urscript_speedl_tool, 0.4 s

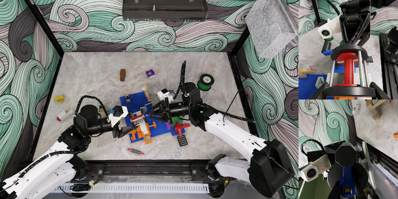R 7 660 290, -96 26 -7, 27 94 -20, 22. L -62 678 271, 92 27 29, 30 -1 -95, 64. Camera 890, 1 88 48, 100 -1 0

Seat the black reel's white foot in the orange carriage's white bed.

speedl(in_tool([-0.002, 0.010, -0.004, 0.12, 0.01, -0.47]), a=5) # right
rq_move(255) # right
speedl(in_tool([-0.001, 0.001, -0.001, 0.00, 0.00, -0.01]), a=5) # left
rq_move(193) # left
